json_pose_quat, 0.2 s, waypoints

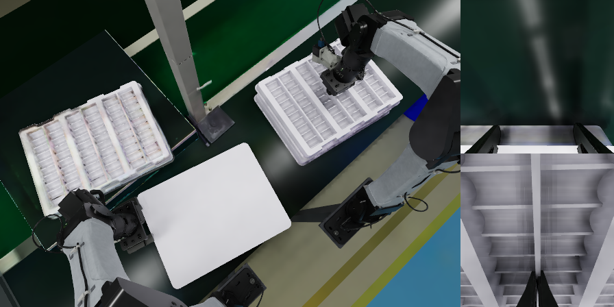R 320 -350 83, 0 0 -100, -2 -100 0, 4. L 293 299 21, -3 -14 -99, 100 -9 -2, 76. Camera 169 97 733, 22 -14 -96, -54 -84 0
{"right": {"position": [0.320, -0.350, 0.083], "rotation": [0.001, 1.000, -0.012, -0.001], "gripper": 0.004}, "left": {"position": [0.293, 0.299, 0.021], "rotation": [0.043, 0.737, 0.672, -0.059], "gripper": 0.076}}

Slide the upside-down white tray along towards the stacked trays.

{"right": {"position": [0.312, -0.348, 0.061], "rotation": [-0.003, 1.000, -0.012, -0.008], "gripper": 0.000}, "left": {"position": [0.291, 0.280, 0.021], "rotation": [0.042, 0.745, 0.663, -0.060]}}
